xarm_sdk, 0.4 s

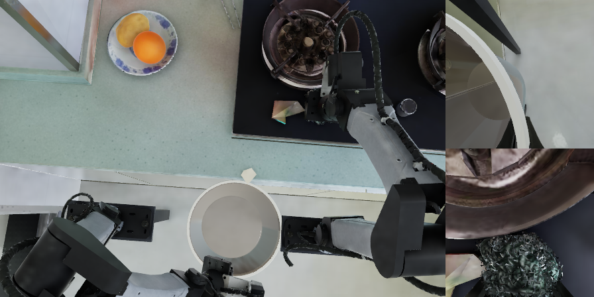R 307 -229 35, 28 0 -96, -2 -100 -1, 54. L -104 -34 -38, 10 -39 -91, -98 10 -15, 12. Camera 49 -9 816, 18 1 -98, 7 -100 0
right.set_servo_cartesian([306.6, -229.0, 35.4, -179.5, -16.3, -1.3])
right.set_gripper_position(488)
left.set_servo_cartesian([-103.8, -33.9, -37.7, -170.5, -22.0, -99.4])
left.set_gripper_position(105)

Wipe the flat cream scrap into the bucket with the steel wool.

right.set_servo_cartesian([305.8, -207.0, 35.3, -180.1, -16.3, 12.6])
right.set_gripper_position(444)
left.set_servo_cartesian([-104.0, -34.2, -37.7, -170.4, -22.1, -99.5])
left.set_gripper_position(0)
